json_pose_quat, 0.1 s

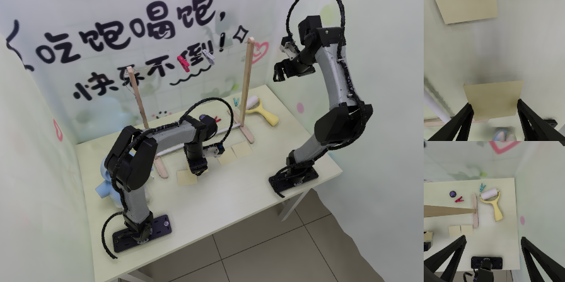R 277 -357 302, 47 0 -88, 0 -100 0, 93. L 165 53 56, 0 2 -100, -100 1 0, 67. Camera -295 157 878, 55 -20 -81, -35 -94 0
{"right": {"position": [0.277, -0.357, 0.302], "rotation": [0.001, -0.970, 0.002, -0.242], "gripper": 0.093}, "left": {"position": [0.165, 0.053, 0.056], "rotation": [0.006, -0.703, 0.711, 0.008], "gripper": 0.067}}

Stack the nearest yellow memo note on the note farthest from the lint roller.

{"left": {"position": [0.165, 0.083, 0.060], "rotation": [0.009, -0.653, 0.757, -0.003], "gripper": 0.056}}
